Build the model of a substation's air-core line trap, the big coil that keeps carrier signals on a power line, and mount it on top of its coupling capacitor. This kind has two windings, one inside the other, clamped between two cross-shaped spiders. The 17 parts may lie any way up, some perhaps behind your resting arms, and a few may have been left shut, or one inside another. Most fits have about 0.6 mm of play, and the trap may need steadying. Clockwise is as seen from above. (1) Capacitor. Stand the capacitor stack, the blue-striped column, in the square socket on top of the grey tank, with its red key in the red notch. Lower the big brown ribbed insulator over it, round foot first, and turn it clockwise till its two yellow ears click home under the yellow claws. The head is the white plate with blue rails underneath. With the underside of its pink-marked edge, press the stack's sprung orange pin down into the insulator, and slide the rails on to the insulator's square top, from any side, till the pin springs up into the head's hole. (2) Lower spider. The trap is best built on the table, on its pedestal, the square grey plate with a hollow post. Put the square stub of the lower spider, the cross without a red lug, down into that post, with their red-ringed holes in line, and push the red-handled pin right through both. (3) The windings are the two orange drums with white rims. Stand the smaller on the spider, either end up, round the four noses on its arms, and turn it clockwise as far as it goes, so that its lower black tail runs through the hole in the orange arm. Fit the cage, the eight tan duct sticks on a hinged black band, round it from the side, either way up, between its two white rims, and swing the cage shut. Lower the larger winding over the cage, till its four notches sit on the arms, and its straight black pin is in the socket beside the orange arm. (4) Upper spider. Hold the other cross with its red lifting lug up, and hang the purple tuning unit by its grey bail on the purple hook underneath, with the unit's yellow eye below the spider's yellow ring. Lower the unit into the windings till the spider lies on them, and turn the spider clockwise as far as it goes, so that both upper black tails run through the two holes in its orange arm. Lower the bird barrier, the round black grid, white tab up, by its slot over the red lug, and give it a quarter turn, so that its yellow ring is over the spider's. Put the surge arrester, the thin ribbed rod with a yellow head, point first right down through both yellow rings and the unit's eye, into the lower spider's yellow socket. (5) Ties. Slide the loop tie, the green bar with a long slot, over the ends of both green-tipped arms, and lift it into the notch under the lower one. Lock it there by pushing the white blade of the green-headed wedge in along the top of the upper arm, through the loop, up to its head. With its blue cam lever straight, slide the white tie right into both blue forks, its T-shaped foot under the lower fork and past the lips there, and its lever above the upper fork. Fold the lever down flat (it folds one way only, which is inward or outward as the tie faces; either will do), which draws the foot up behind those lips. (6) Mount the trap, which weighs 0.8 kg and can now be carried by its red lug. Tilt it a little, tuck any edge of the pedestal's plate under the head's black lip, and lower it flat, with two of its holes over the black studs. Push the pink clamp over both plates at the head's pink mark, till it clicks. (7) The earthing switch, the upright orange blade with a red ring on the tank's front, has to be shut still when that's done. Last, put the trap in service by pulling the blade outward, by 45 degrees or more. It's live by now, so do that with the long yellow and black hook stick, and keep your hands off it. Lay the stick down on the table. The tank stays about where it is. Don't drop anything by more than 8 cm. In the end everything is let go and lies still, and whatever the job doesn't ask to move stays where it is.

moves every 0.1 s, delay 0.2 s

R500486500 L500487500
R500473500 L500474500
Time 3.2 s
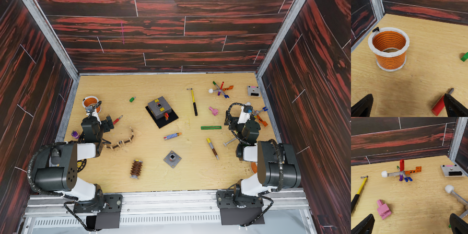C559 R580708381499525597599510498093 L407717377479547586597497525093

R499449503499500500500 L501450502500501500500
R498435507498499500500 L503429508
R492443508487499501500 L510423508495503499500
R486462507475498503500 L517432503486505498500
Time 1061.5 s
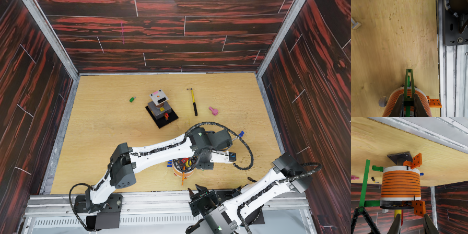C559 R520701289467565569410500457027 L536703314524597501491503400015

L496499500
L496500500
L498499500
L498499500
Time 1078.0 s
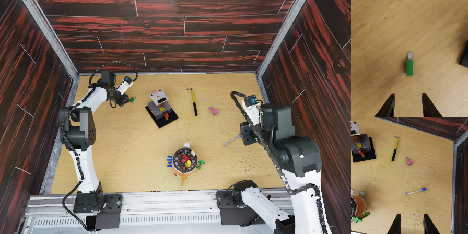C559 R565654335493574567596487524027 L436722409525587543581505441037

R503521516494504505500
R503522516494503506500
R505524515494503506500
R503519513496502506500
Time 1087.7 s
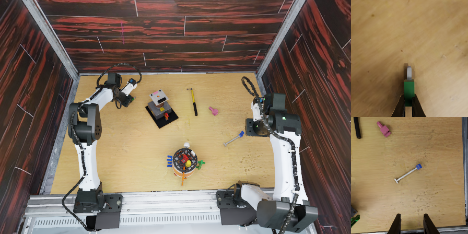C559 R581681343501593538600501496028 L440732414528588540581501442011

L527422471500492501490
L531429458499489502490
L530439450498486502490
L520457449497485503490
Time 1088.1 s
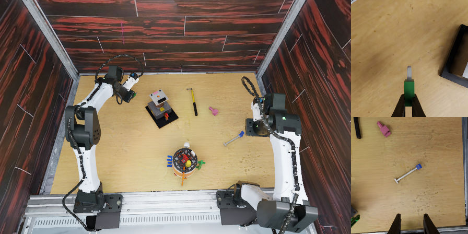C559 R581681343501593538600501496028 L447715409528588540582500443011

L511471451496484503490
L506480455496484503490
L500487468497486503490
L498487467499486503490
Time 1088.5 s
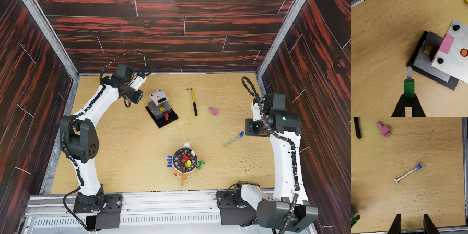C559 R581681343501593538600501496028 L459701395525588540587498450011

L499487463501486502490
L502486455501486502490
L500484467503488502490
L498488469504487502490
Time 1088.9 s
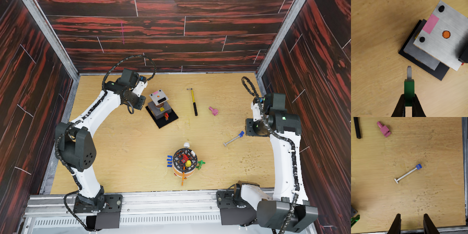C559 R581681343501593538600501496028 L462699384520590538591498459011

L495496465504485502490
L494502458503484502490
L496497470505487501490
L495501478507487500490
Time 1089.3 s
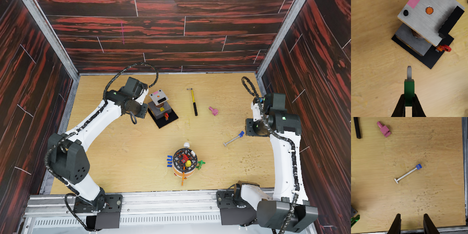C559 R581681343501593538600501496028 L465698372515591539594499466011

L493511479508486499490
L491521472507485500490
L494513480507488500490
L494514490509489499490
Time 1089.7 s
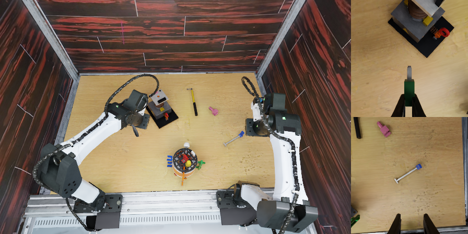C559 R581681343501593538600501496028 L465702361512591540596499474011

L493520496510489498490
L491532492509489499490
L494523495508491499490
L495521500509493498490
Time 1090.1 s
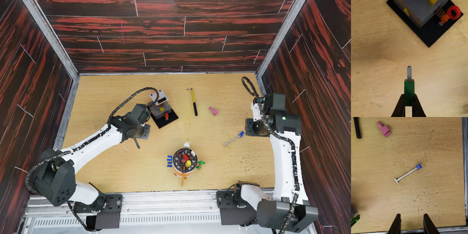C559 R581681343501593538600501496028 L465711353509590542598499480011

L495521504510493498490
L493527500509494499490
L493526501508495500490
L494522504507495500490
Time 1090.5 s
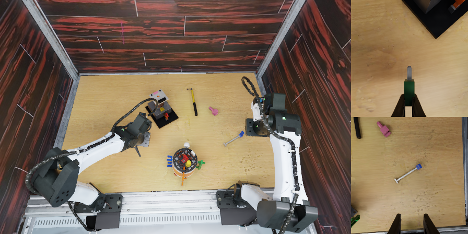C559 R581681343501593538600501496028 L464721350508590543599499484011

L495519506507496500490
L494514506506496501490
L494512505505496501490
L494510505505496502490
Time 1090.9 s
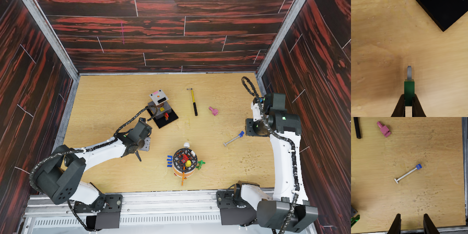C559 R581681343501593538600501496028 L464728349509589545599498485011

L493512503504497502490
L492512502504497503490
L491511501504497503490
L492510501504497503490
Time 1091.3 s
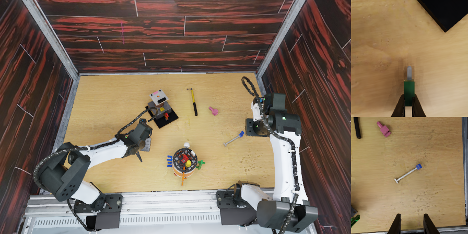C559 R581681343501593538600501496028 L465731350510588546599497485011

L491510501504497503490
L492508501503497503490
L491506501503497503490
L491504501503497503490
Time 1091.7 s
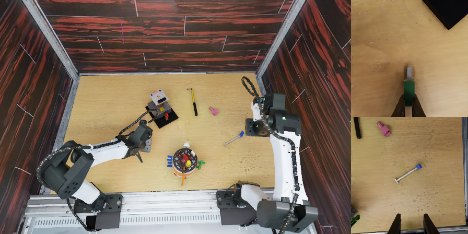C559 R581681343501593538600501496028 L465734350510588547599497485011

L491503501503497503490
L491503500503497503490
L490504500503497503490
L490504500503497503490
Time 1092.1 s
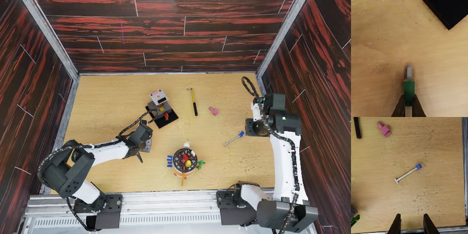C559 R581681343501593538600501496028 L465734350510588547599497485011

L490504500503497503490
L490504499502497503490
L490504499502497503490
L490504499502497503490
L490504499502497503490
L490504499502497503490
L490504499502497503490
L491503500502497503490
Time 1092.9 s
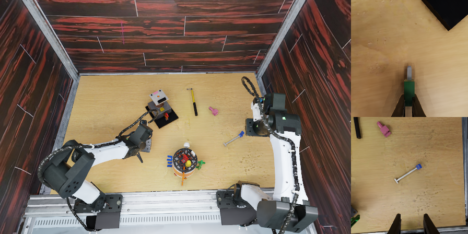C559 R581681343501593538600501496028 L465734350510587548599497485011

L493501501502497502490
L495501500
L496501499
L497500499
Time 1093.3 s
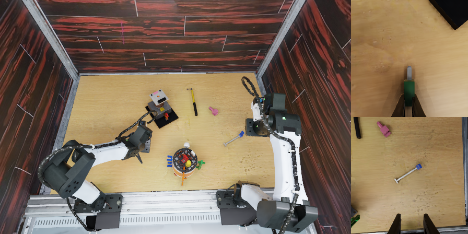C559 R581681343501593538600501496028 L463735351508587549599498487011

L497500499
L497500499
L498500499
L498500499
L498500499
L498500499
L497501497499500502490
L496503495
L496503495498500502516
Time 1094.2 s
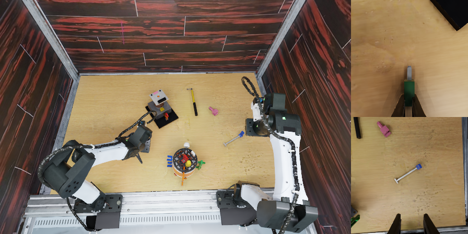C559 R581681343501593538600501496028 L463735351507587550599499488011

L497502495498500501516
L497502495498500501513
L497502495
L497502495
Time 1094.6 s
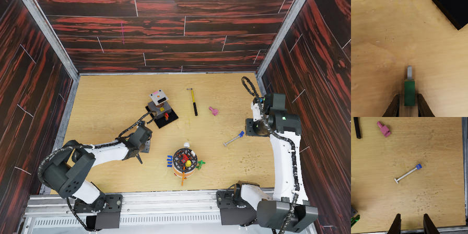C559 R581681343501593538600501496028 L463735350507587550599499488025

L497502495
L497497492
L496491490
L495482484
L496473483
L497478487
L496488491
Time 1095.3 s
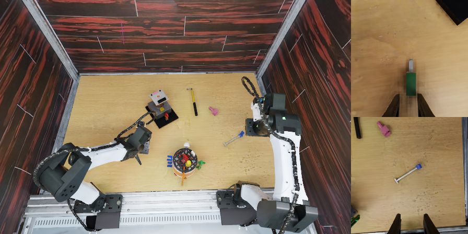C559 R581681343501593538600501496028 L462732348507587549599499488025

L497496496
L499497498
L500495500
L501495501
